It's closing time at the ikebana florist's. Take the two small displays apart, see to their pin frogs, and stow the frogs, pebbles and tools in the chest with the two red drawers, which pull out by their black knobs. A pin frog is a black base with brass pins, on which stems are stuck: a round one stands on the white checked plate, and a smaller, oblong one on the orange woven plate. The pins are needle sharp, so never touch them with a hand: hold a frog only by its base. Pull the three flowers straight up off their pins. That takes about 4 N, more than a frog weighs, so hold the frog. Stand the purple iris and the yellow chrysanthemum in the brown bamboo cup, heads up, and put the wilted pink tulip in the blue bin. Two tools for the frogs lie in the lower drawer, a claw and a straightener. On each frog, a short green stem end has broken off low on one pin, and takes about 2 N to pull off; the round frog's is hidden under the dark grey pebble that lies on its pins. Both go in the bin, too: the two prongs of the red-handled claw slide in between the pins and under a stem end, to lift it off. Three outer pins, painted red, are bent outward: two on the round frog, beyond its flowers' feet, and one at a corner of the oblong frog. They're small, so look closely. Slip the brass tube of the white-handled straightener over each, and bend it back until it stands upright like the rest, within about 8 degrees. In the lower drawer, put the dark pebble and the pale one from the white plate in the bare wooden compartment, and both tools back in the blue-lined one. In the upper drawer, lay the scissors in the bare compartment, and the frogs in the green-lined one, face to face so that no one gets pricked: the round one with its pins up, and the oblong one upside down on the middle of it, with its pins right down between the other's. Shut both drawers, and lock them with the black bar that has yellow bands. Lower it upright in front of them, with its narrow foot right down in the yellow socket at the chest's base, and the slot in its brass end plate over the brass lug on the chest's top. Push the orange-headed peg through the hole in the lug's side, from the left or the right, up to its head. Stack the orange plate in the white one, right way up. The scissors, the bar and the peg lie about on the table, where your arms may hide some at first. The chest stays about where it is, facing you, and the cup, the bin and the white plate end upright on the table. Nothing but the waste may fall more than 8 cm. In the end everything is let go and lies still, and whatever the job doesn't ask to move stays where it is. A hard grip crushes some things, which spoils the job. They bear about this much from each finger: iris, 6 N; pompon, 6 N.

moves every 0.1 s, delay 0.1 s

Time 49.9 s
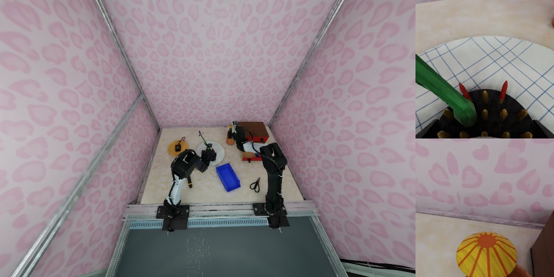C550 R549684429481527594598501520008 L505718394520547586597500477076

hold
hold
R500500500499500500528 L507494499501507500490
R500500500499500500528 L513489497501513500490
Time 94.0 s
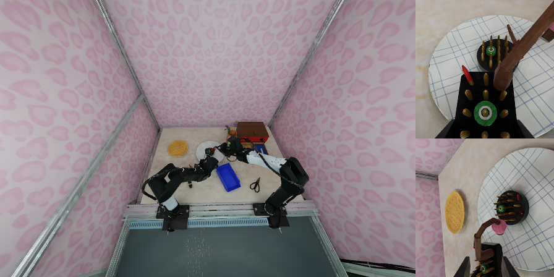C550 R520683377443558558564576487028 L499704365502557582600500498048

R487500499502501504500
R487501499502501504500
R488502499502501503500
R491500500502501502500
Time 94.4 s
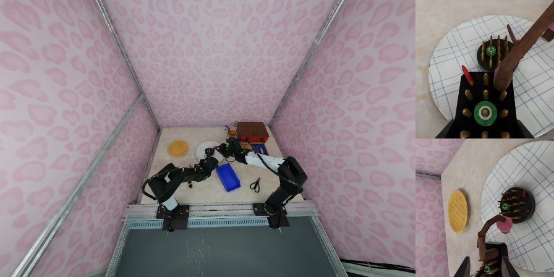C550 R517684376442557558562577486028 L499704365502557582600500498048

R493498501502501502500
R495497501502501502500
R495497501503501502500
R495497501
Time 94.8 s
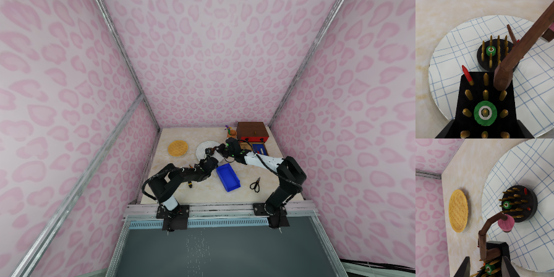C550 R516685376441556558561578486028 L499704365502557582600500498048

R496498501
R496498501
R497499501
hold
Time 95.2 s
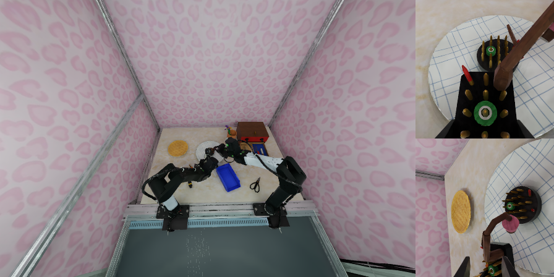C550 R515684376441554560560579488028 L499703365502557582600500498048

hold
hold
hold
R497503502500501500500
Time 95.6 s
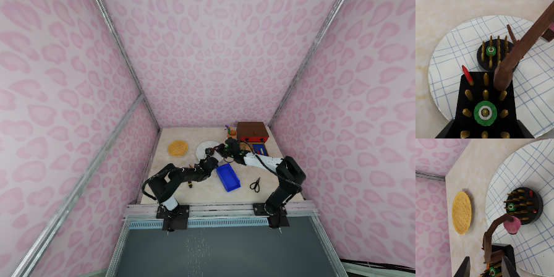C550 R515684377441554560560579488028 L499703365502557582600500498048

R493505504501502500500
R493504504
R493503505
R495498507
R494498508
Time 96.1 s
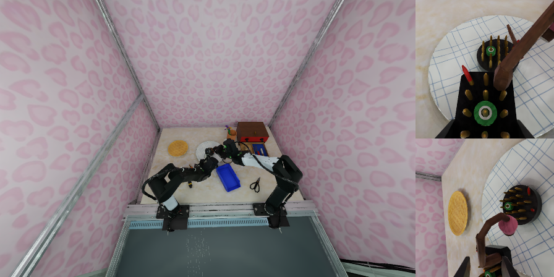C550 R513688377443555560561578487028 L499703365502557582600500498048

R493498508
R492496508
R492494508501500502500
R493490508
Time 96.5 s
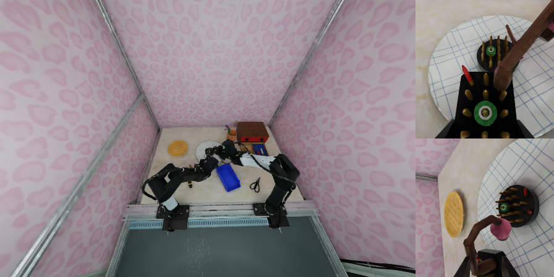C550 R512691378443556560561578486028 L499703365502557582600500498048

R494488507
R495489506
R496489505
R496489505
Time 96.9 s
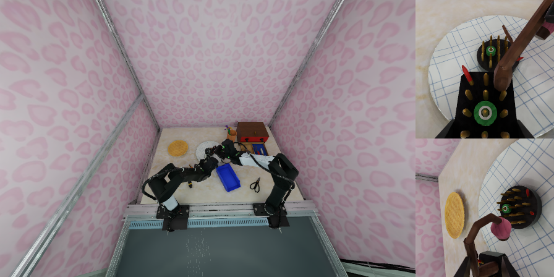C550 R512691378443556560561578485028 L499703365502557582600500498048

R496489505
R497491504502500501478
R499496502501500500478
R500500500500500499490
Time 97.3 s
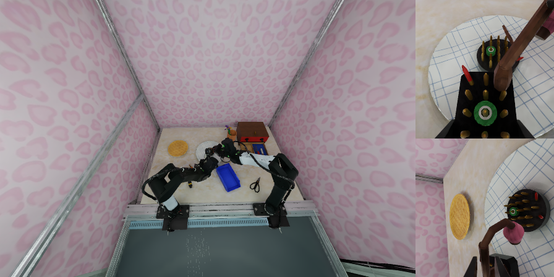C550 R511688380442554561560579487010 L499703365502557582600500498048

hold
hold
R501502499
R501502499
R501502499
R501502499
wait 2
R500501499500499500519
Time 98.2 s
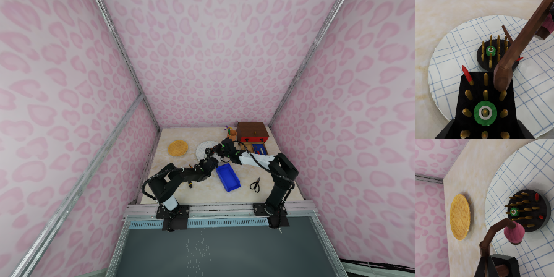C550 R511688380442554562560579487002 L499703365502557582600500498048

R500501500500499500519
R500500500500499500511
hold
R497502502499495500500
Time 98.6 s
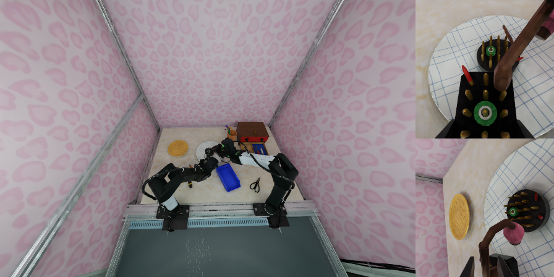C550 R511688380443554561560579487021 L499703365502557582600500498048

R495503503499492500500
R494502503499492500500
R497501505500494501500
R499499507500496501500
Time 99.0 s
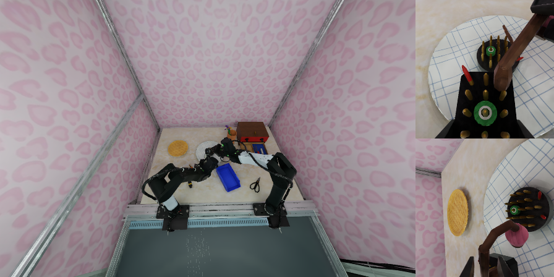C550 R509690380440555558562578490021 L499703365502557582600500498048

R499499510500497502500
R499498511500497502500
R499498508
R500497504
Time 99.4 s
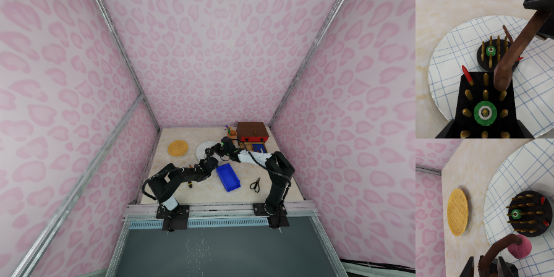C550 R509690382439555556562578491021 L499703365502557582600500498048

R500497502
R500497502
R501498502500499501485
R501497502500499501485
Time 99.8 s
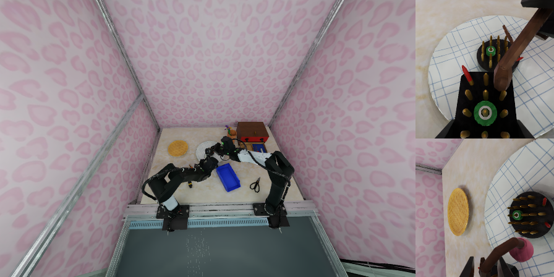C550 R508690383438555556562578492017 L499703365502557582600500498048

R501498502500500501493
R501498502
R501499502
R501499502
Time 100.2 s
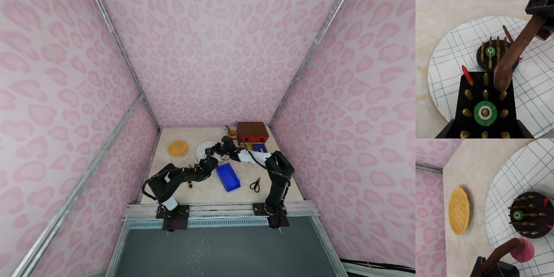C550 R509690383437555555562578492008 L499703365502557582600500498048

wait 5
R498492503502500502500 L498505497497500501490
R496486504504500503500 L497510494496501503490
R495481505505500505500 L496513493494501504490
R494476507507500506500 L495516491493502505490
R493472507508500506500 L494519490492502505490
R493468508508500507500 L493521489492502506490
R493464508509500507500 L493521489492502506490
R492461508509500508500 L493521488492502506490
R492459508509500508500 L493521489492502506490
R492457508510500508500 L493521489492502506490
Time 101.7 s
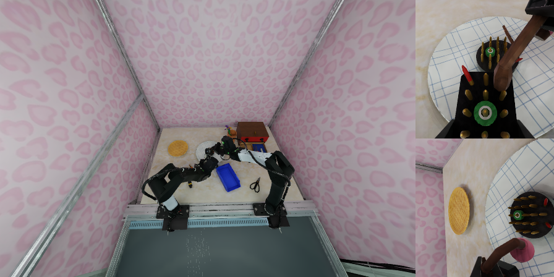C550 R509690383437555555562578492008 L499703365502557582600499498048

R491454509511500509500 L493522488491502506490
R491451509511500510500 L493521488491502506490
R491449509512500510500 L493521489492502506490
R491448509512500510500 L492520489492501506490
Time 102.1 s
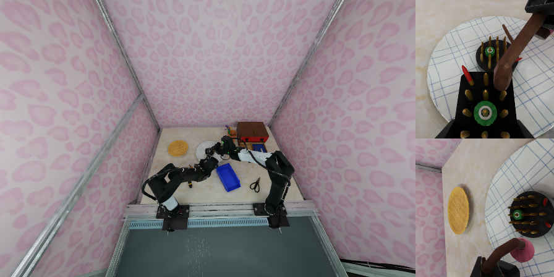C550 R509690383437556554562578492008 L499703365503557582600499497048

R491448510512500510500 L492519490493501506490
R490447510513500511500 L492518491494501505490
R491447511513500511500 L493515493495500505490
R493452510513501510500 L496507497498500502490
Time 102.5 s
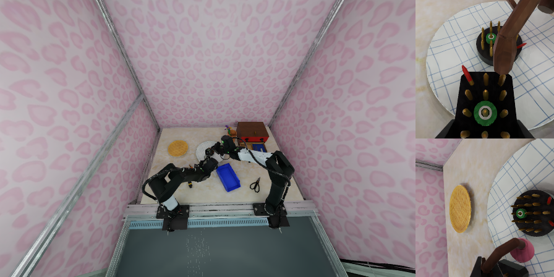C550 R507687383435554554560579493008 L497709362501564577600505495048

R498467504508501506500 L507485510506499496490
R499480500505501504500 L513475516510498492490
R499492499 L513475516510498492490
L512475516510498492490
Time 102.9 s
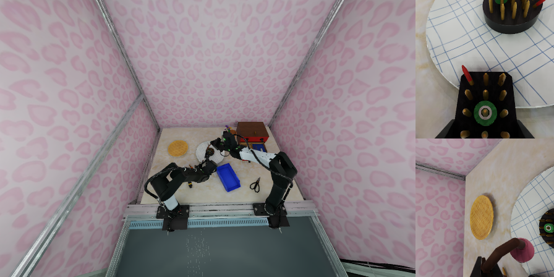C550 R506676386432543560554584501008 L494715358497570572599511493048

R500505497 L511477515509498492490
R500506497 L507482511508498494490
R501506498 L504489507505499497490
R501506498 L501495503
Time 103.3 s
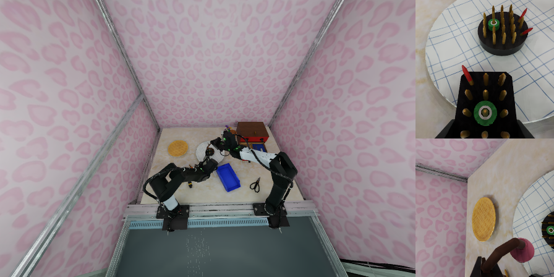C550 R506675386432542560553585501008 L497709362501564577600505495048

R501506498
R501505498
R500505498
R500503499
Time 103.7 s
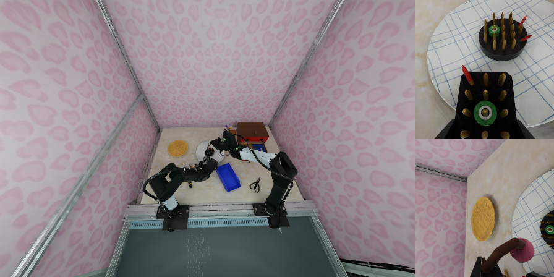C550 R506676386432543560554584501008 L497709362501563578600505495048

R500503499
R500502499
R500502499
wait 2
R514497505502502494500
R527492510505505489500
R527491510505505489500
R535485507508507489500
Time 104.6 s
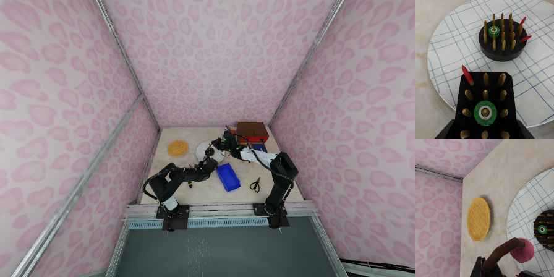C550 R509676387435545562557582501008 L497708362501563578600504496048

R539483502511509488500
R540484498511510488500
R538492487510510487500
R535500479509510487500
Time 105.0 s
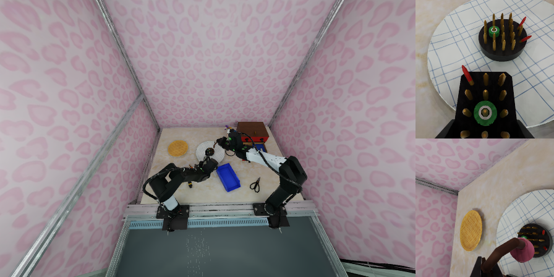C550 R519670386444543571564577504008 L497708362501563578600504496048

R532508471508510487500
R527507469509509488500
R525504469510509489500
R526502471510510489500
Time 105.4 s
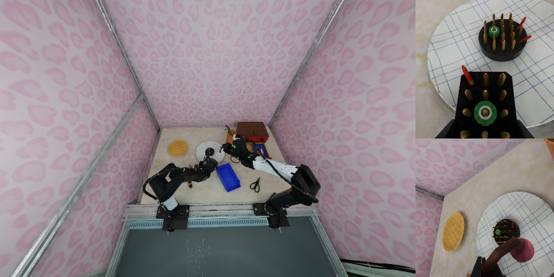C550 R529673375456545578573568502008 L497708362501563578600504496048

R519499483508508492500
R517501482508508493500
R518505478507508492500
R520511468507509491500
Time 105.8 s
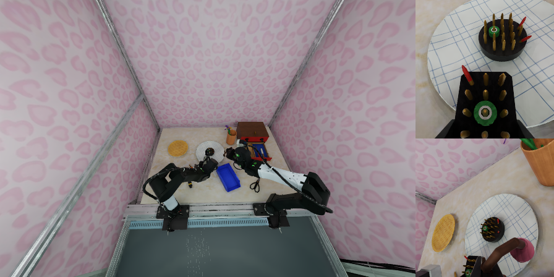C550 R535675366464542583578562502008 L497708362501563578600504496048

R516505478506507493500
R517505479506509493500
R518507476506510494500
R518512467506511493500
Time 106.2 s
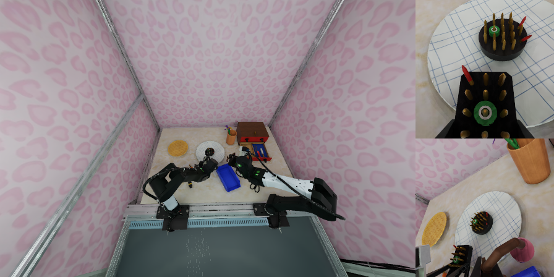C550 R539677357470539587582557503008 L497709362501563578600505495048

R514515465507512493500
R511518467507513493500
R509521468507513492500
R503524473506511492500
